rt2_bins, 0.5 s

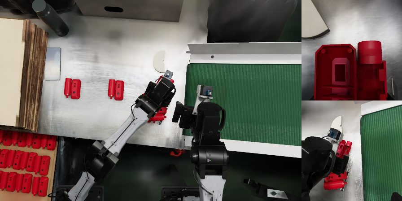R 365 -219 291, 59 8 -80, -10 -98 -18, 94. L 464 -128 26, 42 -21 -88, -47 -88 -2, 71. Camera 286 -92 1083, 12 1 -99, 0 -100 -1

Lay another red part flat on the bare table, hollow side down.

0 174 156 123 172 106 114 0 142 165 151 94 153 142 94
